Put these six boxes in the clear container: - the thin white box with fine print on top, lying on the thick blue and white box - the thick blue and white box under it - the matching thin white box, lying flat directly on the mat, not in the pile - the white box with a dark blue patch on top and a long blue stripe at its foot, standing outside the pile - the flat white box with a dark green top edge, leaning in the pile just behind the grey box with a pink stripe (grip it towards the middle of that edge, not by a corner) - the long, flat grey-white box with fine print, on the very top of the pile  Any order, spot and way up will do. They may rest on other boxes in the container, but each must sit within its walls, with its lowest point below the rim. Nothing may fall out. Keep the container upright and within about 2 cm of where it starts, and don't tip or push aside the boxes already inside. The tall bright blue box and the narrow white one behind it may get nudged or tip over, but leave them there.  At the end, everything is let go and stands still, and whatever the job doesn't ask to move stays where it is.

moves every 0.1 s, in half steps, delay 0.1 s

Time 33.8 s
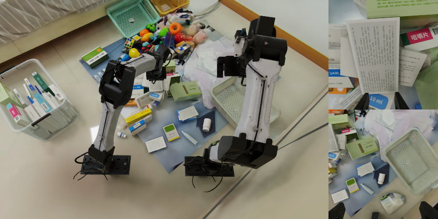C562 R563634358501589546600499499095 L491711406501592539600496505034

L485488511506494504500
L487490509506496504500
L491490507504496502500
L496490506
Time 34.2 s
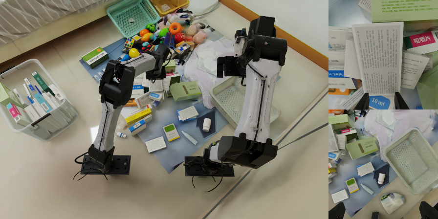C562 R563634358501589546600499499095 L489711407499591540600498507034

L500492504
L500492502
L502494500
L502494500
L502494500
L502494500
L502494500
L502494500
L502494500
L502494500
L502496500
L502496500
L502496500
L503506510504500496540
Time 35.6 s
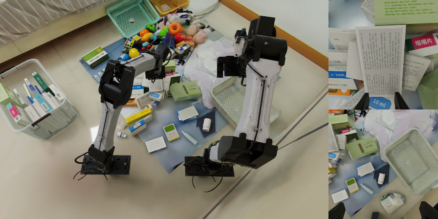C562 R563634358501589546600499499095 L489710407498591541600499508034

L506518523508498495540
L504530526508496495540
L500546524504494494521
L496562520500496498512
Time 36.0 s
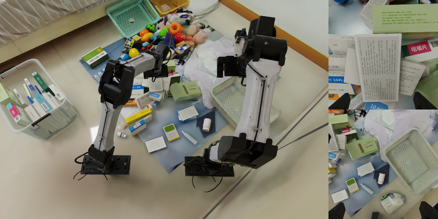C562 R563634358501589546600499499095 L490709411500589546599495509092

L495580514
L495584512494500502500
L497576510494500502500
L497566510
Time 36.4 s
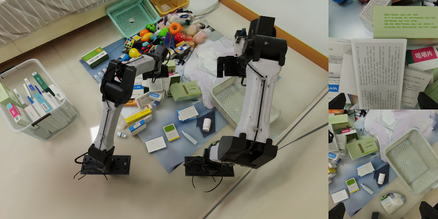C562 R563634358501589546600499499095 L489716413499589546599495511093

L499560510
L500554504
L500548500494502502500
L500544496494502502500
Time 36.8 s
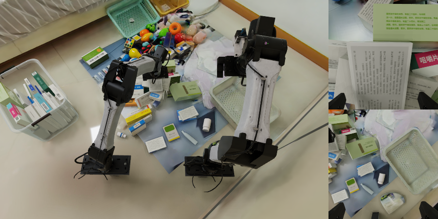C562 R563634358501589546600499499095 L489718415500589546599495511093

L500540496494502502500
L498542494492502501500
L498542494492502501500
L499538492494502502500
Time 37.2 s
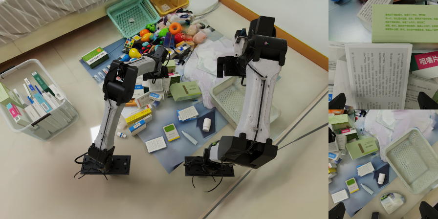C562 R563634358501589546600499499095 L489720415499589546599495511093

L498524494
L500510496
L500504498
L498506496
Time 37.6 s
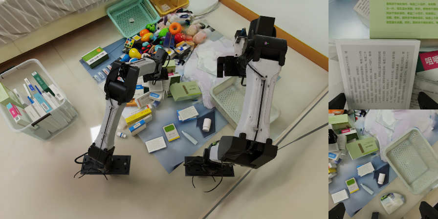C562 R563634358501589546600499499095 L489723415500589545599495511093

L496506494
L496506494
L496504494
hold
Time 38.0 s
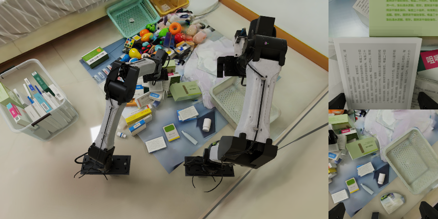C562 R563634358501589546600499499095 L489724414499590544599495511093

hold
L500496502
L502496502
L502496502
L502496502500500500460
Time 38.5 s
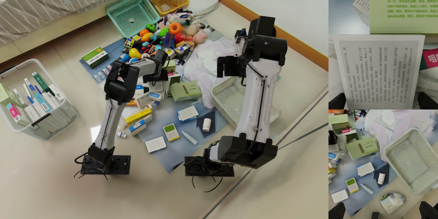C562 R563634358501589546600499499094 L489724414499590544599496511093

L500496502500500500460
L502496502500500500460
L500496502500500500460
L500496502500500500460
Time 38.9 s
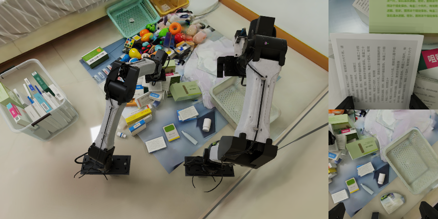C562 R563634358501589546600499499094 L489724414499590544599495511068

L500496502500500500460
L500496502
L500496502
hold
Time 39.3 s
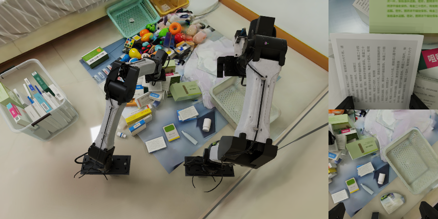C562 R563634358501589546600499499094 L489724414499590544599496511068

hold
L498484496498500502490
L497470488
L482436477494506504490
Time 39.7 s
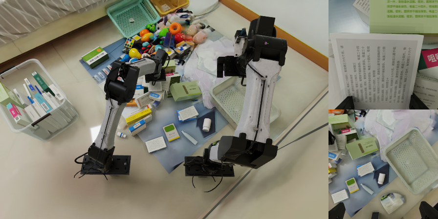C562 R563634358501589546600499499094 L489723414499590543599496511068

L464402467494512506490
L421382462493526510490
L386378465495538510490
L359400459491542511490
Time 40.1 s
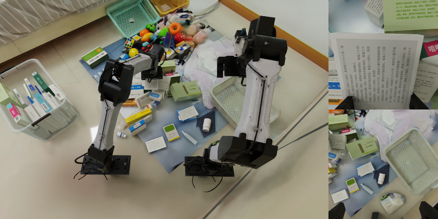C562 R563634358501589546600499499094 L479710410500592540600499502068

L349424452487542513490
L356440441483544515490
L365442435483548513490
L368436438485550513490
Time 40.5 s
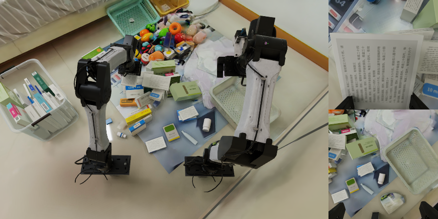C562 R563634358501589546600499499094 L451700404499594534599506487068

L366432440485548511490
L366436442487548511490
L366442444487548511490
L367442454493550512490
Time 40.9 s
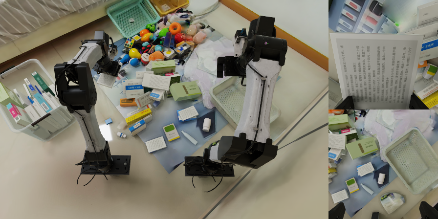C562 R563634358501589546600499499094 L424692396498597526595510470068

L366440464499552510490
L366444466505552510490
L366448468509554509490
L366458464509554509490
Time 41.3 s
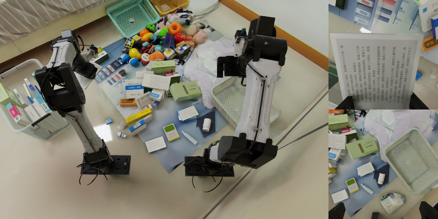C562 R563634358501589546600499499094 L397687390498597525587514454068

L366466466507554509490
L368478466505552508490
L372496468502552506490
L379516461498552502490
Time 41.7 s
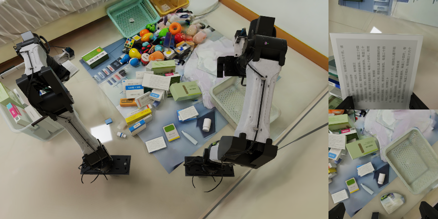C562 R563634358501589546600499499094 L369681384495595530576523439068

L383520457496550500490
L395528452493540489490
L405532451489528481490
L432544469493514483490
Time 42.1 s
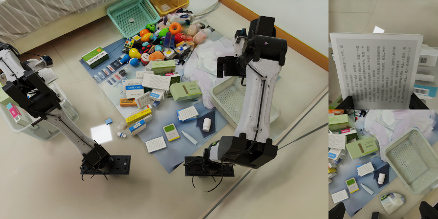C562 R563634358501589546600499499094 L342683377497596529566524428068

L459554483495506486490
L501544492497504486490
L515522507501504488490
L521506512503504490490
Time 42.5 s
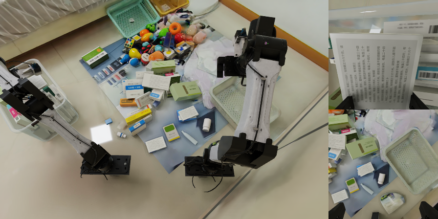C562 R563634358501589546600499499094 L334689373499597526566520428068

L521504512503504490490
L521504512503504492490
L521510510503504490490
L521514508501502490490
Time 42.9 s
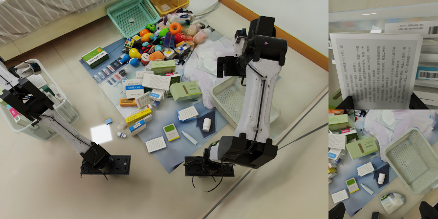C562 R563634358501589546600499499094 L334688374500596527566520428068

L518512505501502492490
L512512503
L506510500
L500504498
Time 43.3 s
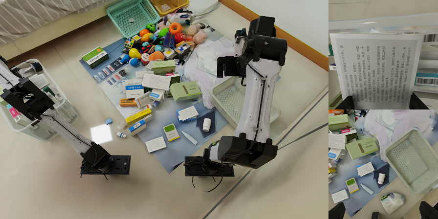C562 R563634358501589546600499499094 L337689375504596527566518427068

hold
L496498500
L496496500
L496496500
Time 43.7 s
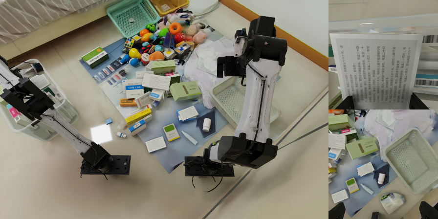C562 R563635358501589546600499499094 L337690375504596527566518427068

L496496500
L496496500
L496496500
L496496500
L498496502
L494512504500498500490
L492528505498494498490
L492542505496494496490
L496552504494494494490
L496546502494496494490
L496534500494496496490
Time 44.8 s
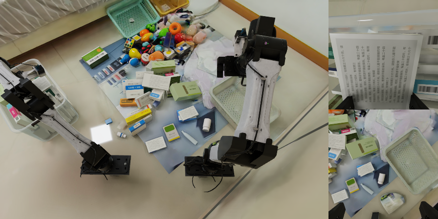C562 R563635358501589546600499499094 L337697375507597525567514427068

L496528500
L498524500496498498490
L498516500
L498514498
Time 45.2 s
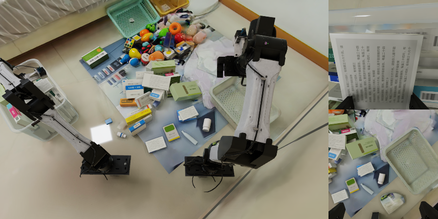C562 R563635358501589546600499499094 L336700375508597524568513427068

L498512498
L498508498
L498504500
hold
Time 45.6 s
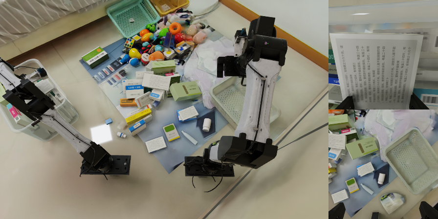C562 R563635358501589546600499499094 L337702375509597524568511427068

hold
L500496498
hold
L500498498498500500520
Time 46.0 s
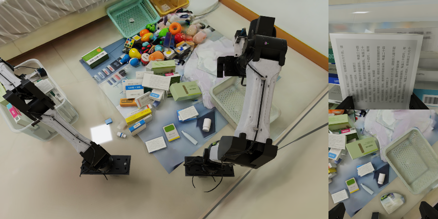C562 R563635358501589546600499499094 L336702375508597524568512428068

L502498498500500500520
L502498500500500500519
hold
hold
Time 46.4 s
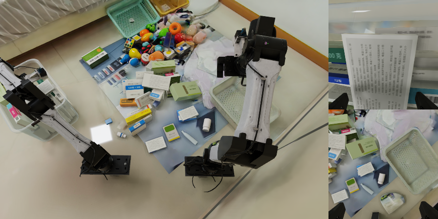C562 R563635358501589546600499499094 L336701375508597524568512428087

hold
hold
hold
L500496500
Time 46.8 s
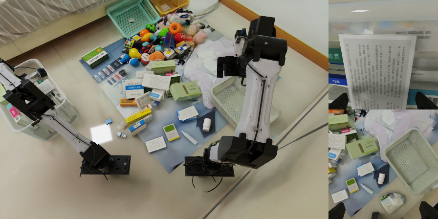C562 R563635358501589546600499499094 L336702375509597523568511428087

L494476506506500506500
L487456509511500513500
L501408512520498524500
L513360517529498534500
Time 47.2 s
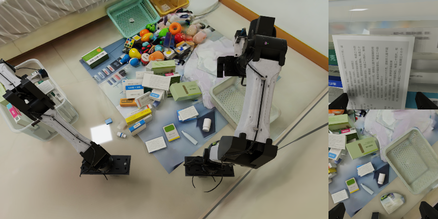C562 R563635358501589546600499499094 L338703374509597523569511428087

L565358515524500530500
L603382518518502525500
L637440513507502513500
L650484507502502506500
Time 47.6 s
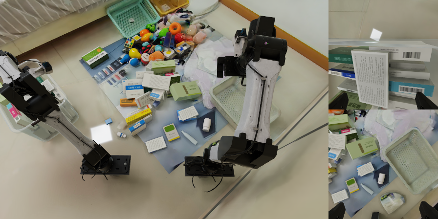C562 R563635358501589546600499499094 L356685374501596529565522427087

L646504503500500504500
L644504501500498504500
L642500503504498504500
L644500505504496504500
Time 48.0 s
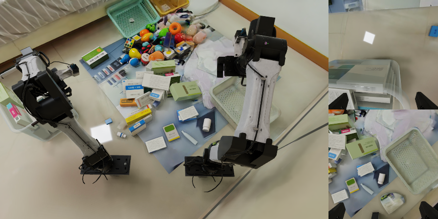C562 R563635358501589546600499499094 L385689372505597523561515423087

L644506503504496504500
L646510505502494502500
L646514503502494502500
L646514505502492500500
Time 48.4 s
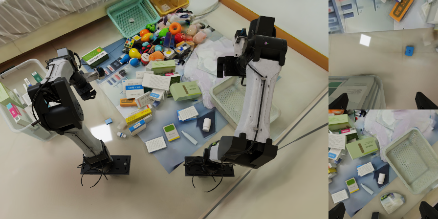C562 R563635358501589546600499499094 L413693370506598518557512419087

L648514503502492500500
L650514505502492500500
L652514506502492498500
L652516506502492498500
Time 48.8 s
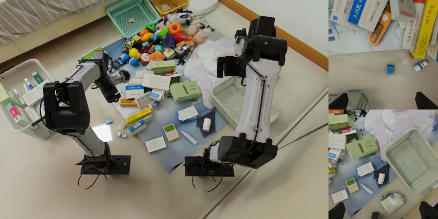C562 R563635358501589546600499499094 L441696368507599515553509416087

L652524504498494498500
L654532502496494498500
L656530508496496498500
L660524512498496496500
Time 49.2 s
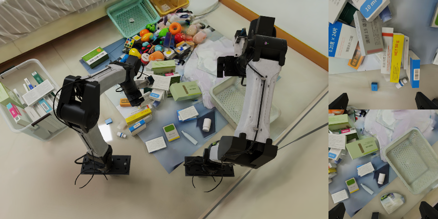C562 R563635358501589546600499499094 L467702365508599510549504413087

L661522514498496496500
L660524508496498498500
L656528500494498500500
L655532496492500499500
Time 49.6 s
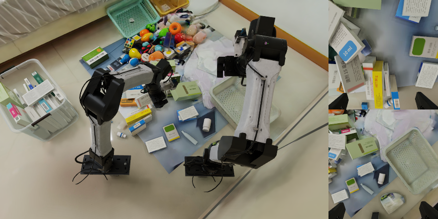C562 R563635358501589546600499499094 L495706365510599508545502410087

L653542496490500499500
L653554498490502499500
L638580509496500498500
L625602516500500494500
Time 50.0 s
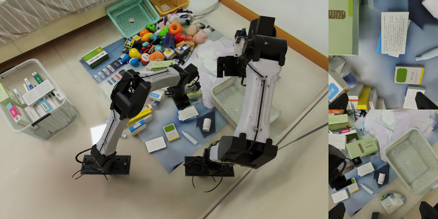C562 R563635358501589546600499499094 L522713366512599505541500409087

L569602511498498498500
L531592510498498500500
L509552509
L509522515
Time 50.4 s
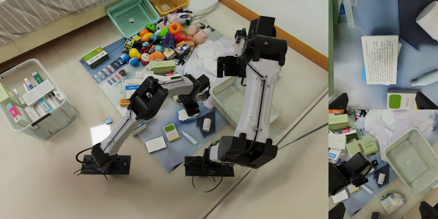C562 R563635358501589546600499499094 L530728364510599503540499408087

L509510515
L505510512
L503510512
L503510510
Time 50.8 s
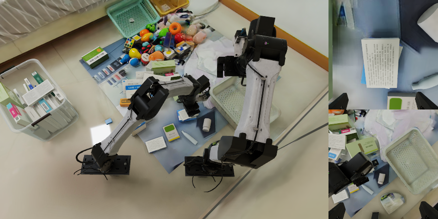C562 R563635358501589546600499499094 L531728365511599504540499408087

L501510510
L501508508
L502504506
L504500504
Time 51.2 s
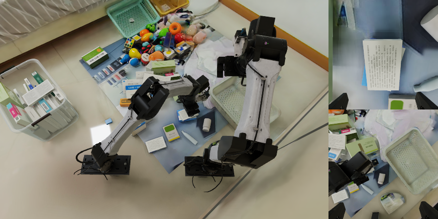C562 R563635358501589546600499499094 L530730366511599504540499409087

L504496502
L504498500
hold
hold
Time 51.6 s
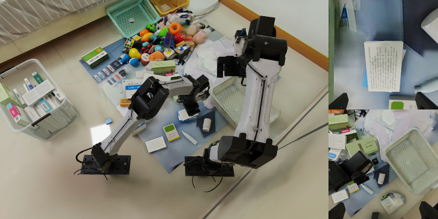C562 R563635358501589546600499499094 L531729366512599504540499409087

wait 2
L506518502
L512536507502498498500
L512554505
L508562501
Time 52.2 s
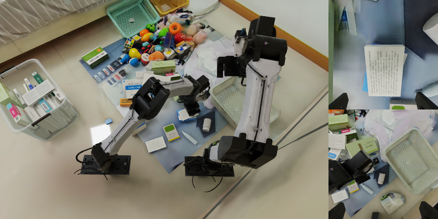C562 R563635358501589546600499499094 L532734367512599504541499409087

L506552500
L506542500
L504532500500500500500
L500530498
